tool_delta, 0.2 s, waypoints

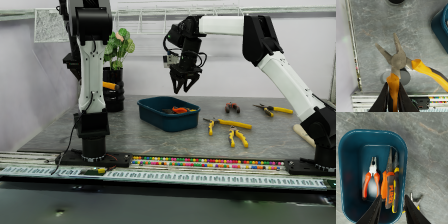R 48 274 1227, -20 95 26, 80 0 60, 40. L -269 227 1116, 1 97 24, 100 1 -10, 18. Camera 394, 0 28 96, 100 0 0

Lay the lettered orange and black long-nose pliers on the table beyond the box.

R496495507500498499501 L500500500500500500482
